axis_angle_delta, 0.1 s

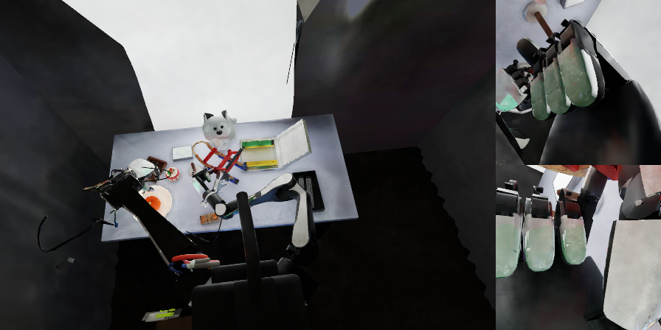R 443 109 99, 67 -40 -63, -50 -86 1, 13, tips 30 85 67, 35 48 73, 15 70 -3, 30 67 -19, 44 66 -31. L 382 378 150, -10 -23 -97, 92 -40 0, 39, tips 7 -107 87, 6 -43 90, 16 -80 19, 36 -79 13, 54 -79 7. Camera -182 -5 1281, 48 -3 -88, -9 -100 -1

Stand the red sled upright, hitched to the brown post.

right position: -1.6 3.0 0.9; rotation: 0.08 -0.24 -0.97 7.1; gripper: 0.0; thumb: 0.0 0.1 0.0; index: 0.0 0.0 0.0
left position: 0.0 0.0 0.0; gripper: 4.4; thumb: 0.0 0.1 0.0; index: 0.0 0.0 0.0
